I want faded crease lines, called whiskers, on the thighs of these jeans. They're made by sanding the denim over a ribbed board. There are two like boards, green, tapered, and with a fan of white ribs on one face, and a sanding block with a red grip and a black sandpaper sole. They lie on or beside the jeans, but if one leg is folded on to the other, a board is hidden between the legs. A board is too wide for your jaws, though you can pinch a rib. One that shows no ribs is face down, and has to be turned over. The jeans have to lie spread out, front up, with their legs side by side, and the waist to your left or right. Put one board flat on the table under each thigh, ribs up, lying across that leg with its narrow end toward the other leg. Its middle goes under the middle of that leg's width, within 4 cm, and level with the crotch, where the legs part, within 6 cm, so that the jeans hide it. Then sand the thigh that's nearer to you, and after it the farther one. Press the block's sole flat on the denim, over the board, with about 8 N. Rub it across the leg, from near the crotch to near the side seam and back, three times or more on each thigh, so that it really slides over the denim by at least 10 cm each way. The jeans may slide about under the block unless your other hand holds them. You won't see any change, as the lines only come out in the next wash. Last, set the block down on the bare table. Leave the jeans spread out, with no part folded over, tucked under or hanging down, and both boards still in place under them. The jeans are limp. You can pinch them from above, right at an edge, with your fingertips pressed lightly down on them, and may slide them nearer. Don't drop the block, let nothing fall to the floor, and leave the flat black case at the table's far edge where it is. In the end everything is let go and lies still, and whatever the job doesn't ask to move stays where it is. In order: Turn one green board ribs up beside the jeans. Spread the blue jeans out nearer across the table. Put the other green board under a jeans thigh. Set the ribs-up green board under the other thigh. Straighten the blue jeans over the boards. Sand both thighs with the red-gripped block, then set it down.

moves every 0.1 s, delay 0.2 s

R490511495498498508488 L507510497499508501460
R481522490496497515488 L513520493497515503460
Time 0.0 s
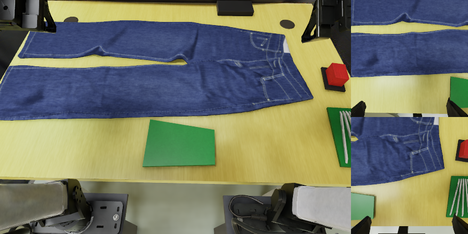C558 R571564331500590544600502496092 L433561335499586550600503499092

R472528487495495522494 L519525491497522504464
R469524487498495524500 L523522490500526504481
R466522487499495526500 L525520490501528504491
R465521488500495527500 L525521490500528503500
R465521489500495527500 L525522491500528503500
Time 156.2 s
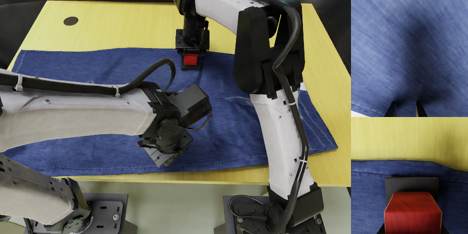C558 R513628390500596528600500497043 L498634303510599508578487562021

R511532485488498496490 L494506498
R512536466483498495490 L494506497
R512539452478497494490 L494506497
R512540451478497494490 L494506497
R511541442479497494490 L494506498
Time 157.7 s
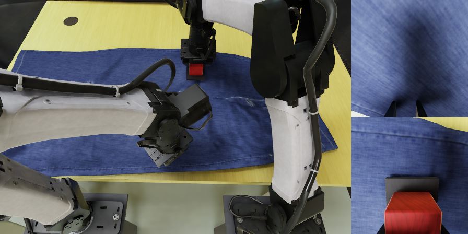C558 R517627376502597523600499497043 L498634303510599508578487562021

R504534429482497495490 L494506498
R505535439483498495490 L494506498
R503529447485498496490 L494506497
R502527458487498497490 L494506498
R502525478492498498490 L494506497
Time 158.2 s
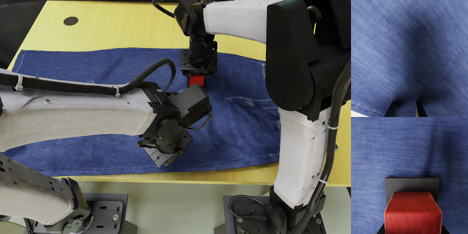C558 R517627365503597523600498497043 L498634303510599508578487562021

R501523494496498498490 L494506497
R501520508500499498490 L494506497
R501521507 L494506498
R503523515497499497490 L494506497
R505526526495499497490 L494506497
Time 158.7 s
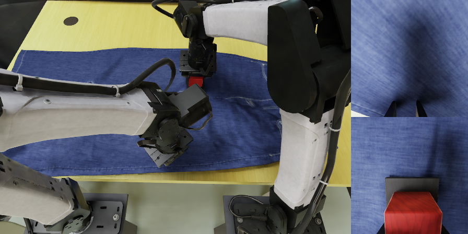C558 R516628366502597526600499496043 L498634303510599508578487562021

R507528532494499496490 L494506497
R511529534494499496490 L494506498
R513531533493499496490 L494506498
R513532532493499496490 L494506497
R513533532493499496490 L494506497
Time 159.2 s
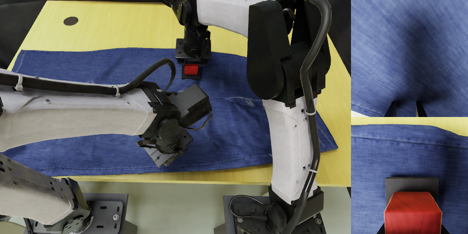C558 R513628380501596527600500497043 L498634303510599508578487562021

R513534532492499496490 L494506497
R512531521492499496490 L494506497
R500500500500500500490 L500500500500500500500
R500500500
R503502493
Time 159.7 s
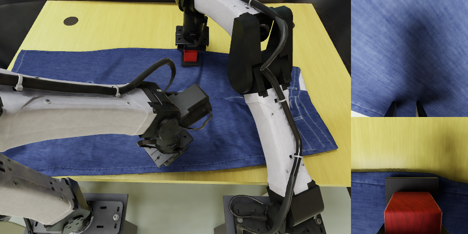C558 R513628393501596527600500497043 L498634303510599508578487562021

R503502493 L498503499
R503502493 L498503499
R503504493498499498490 L496505498500500501500
R503505493498498497490 L494507496499500502500
R504511490496498496490 L492509495
R506516487494498496490 L491509494498500503500
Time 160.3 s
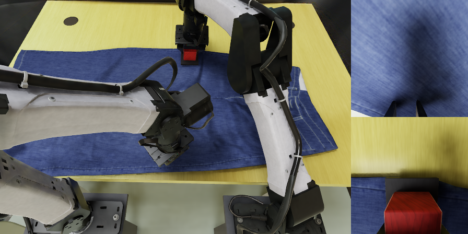C558 R513628394500596528600501497043 L498634303508599507578489562021

R508523481491498495490 L491509494498500503500
R509529475488498494490 L492508495
R513534463484498494490 L492508495
R516538451481497493490 L493507495
R518542446479497493490 L492508495
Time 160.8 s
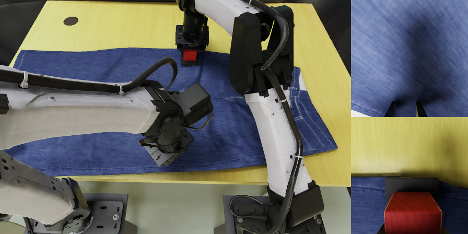C558 R513628394500596529600501497043 L498634303508599507578489562021

R515543440480497493490 L493507495
R514544433480497493490 L493507495
R512542441480497493490 L493507495
R509543439479497493490 L493507495
R507544433480497493490 L493507495
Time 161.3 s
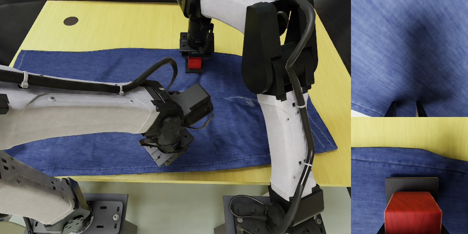C558 R516628383501597525600499498043 L498634303508599507578489562021

R507541437481498494490 L493507495
R506540431481498494490 L493507495
R505539433482498494490 L493507495
R505538438481497494490 L493507495
R504535437483497494490 L493507495
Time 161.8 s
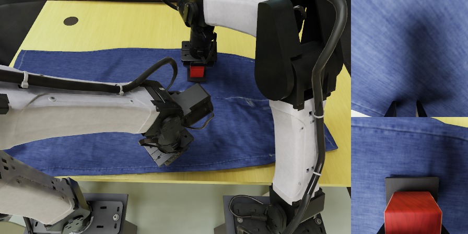C558 R518628373502597525600498497043 L498634303508599507578489562021

R504533431485497495490 L492507495
R504532435484497495490 L493507495
R503532449483497496490 L492508495
R503529464486498497490 L492508495
R501525469489498497490 L493507495
